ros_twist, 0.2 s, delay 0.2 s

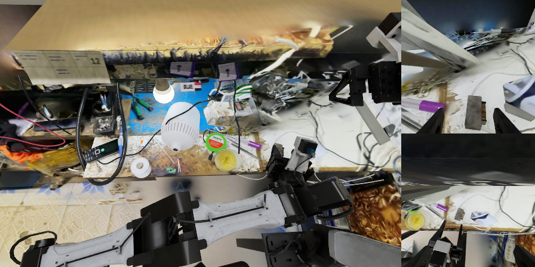R 278 -353 303, 47 1 -88, 1 -100 0, 94. L 256 -294 81, 93 -22 -31, -24 -97 -2, 57. Camera 40 -9 560, 51 -6 -86, -4 -100 4

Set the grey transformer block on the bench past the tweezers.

finished: true
